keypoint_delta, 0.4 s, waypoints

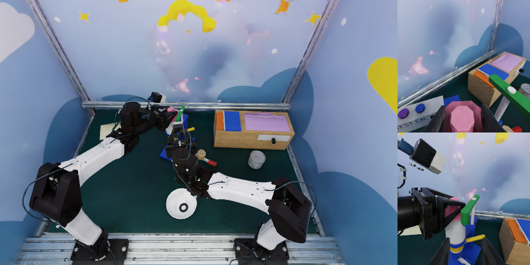R -61 560 460, -15 1 99, 99 -1 15, 39. L -103 574 585, 68 15 72, 73 0 -68, 42. Camera 880, 2 77 63, 100 -2 0

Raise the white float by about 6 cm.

R500500500504500501496500499 L500499500496499505503499498
